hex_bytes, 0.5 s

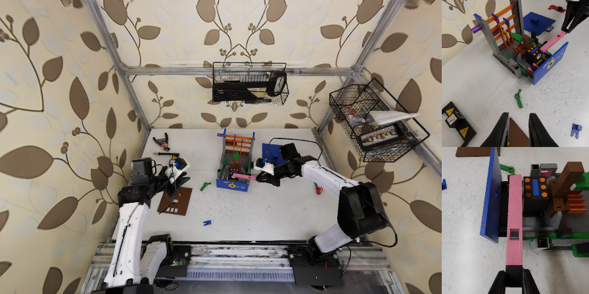R 178 766 429, -70 70 11, 18 3 98, 15. L -147 643 369, 62 55 56, 59 15 -79, 22. Camera 889, -1 78 63, 100 1 0

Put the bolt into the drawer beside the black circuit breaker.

7FA7FD80480D7FF7FFFFF74E6E77378428B971EC0B
